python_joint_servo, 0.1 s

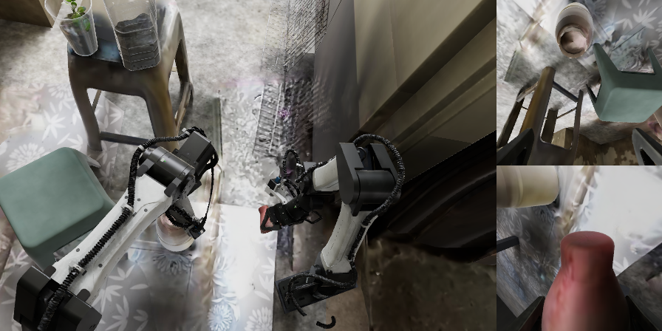R joints -15 119 36 -21 -29 -24, 196 -270 223, -9 52 -85, 6 -85 -53, 74. L joints -50 116 108 -79 -14 107, 291 23 471, 22 11 -97, -41 91 1, 94. Camera 44 26 1244, 32 -25 -91, -30 -94 16
right.servo_j([-0.265, 2.084, 0.630, -0.373, -0.501, -0.417])
right.gripper.move(0.074)
left.servo_j([-0.865, 2.021, 1.880, -1.371, -0.245, 1.864])
left.gripper.move(0.094)

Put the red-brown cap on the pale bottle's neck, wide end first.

right.servo_j([-0.196, 1.992, 0.600, -0.313, -0.696, -0.531])
right.gripper.move(0.063)
